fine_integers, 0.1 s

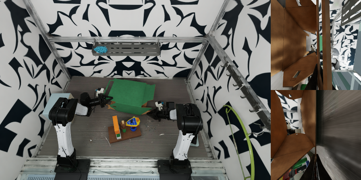R 349 -167 32, 28 85 -45, -9 -44 -89, 2. L 426 113 125, 30 -96 -2, -1 -3 100, 2. Camera -114 -63 914, 62 0 -78, 1 -100 1
34883,-16693,3171,-20227,2758,-2327,236,42647,11271,12517,15819,2281,2438,250

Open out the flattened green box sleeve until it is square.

35195,-16908,3272,-20219,2714,-2279,0,42417,11126,12478,15829,2248,2321,0
